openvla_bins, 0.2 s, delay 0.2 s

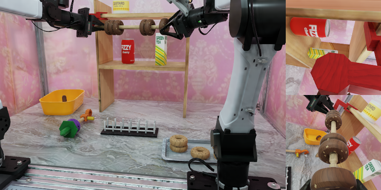R 80 -228 804, -77 5 63, 44 -68 59, 55. L -158 -262 936, 74 0 67, 9 -99 -11, 13. Camera 358, 0 -97 -25

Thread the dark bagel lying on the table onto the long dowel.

122 127 130 129 127 128 116 128 128 128 128 128 128 0
